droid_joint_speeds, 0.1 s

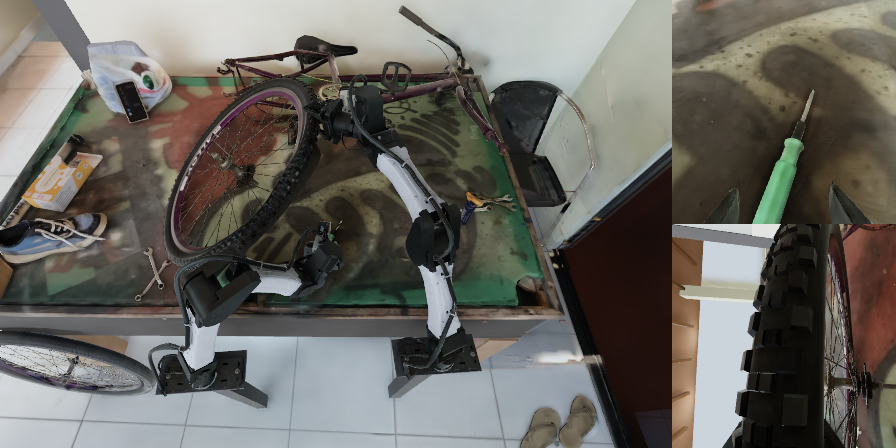R joints 20 126 129 -14 -35 78, 556 -8 378, 56 81 -16, -1 -18 -98, 39. L joints -56 116 56 19 -35 -27, 346 -27 57, 84 -19 -52, -22 -98 1, 52. Camera -171 -30 978, 54 -3 -84, -7 -100 -1

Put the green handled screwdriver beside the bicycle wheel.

[0.01, 0.03, 0.06, -0.04, 0.02, 0.01, 0.76, -0.01, 0.01, 0.04, -0.03, -0.02, -0.06, 0.44]
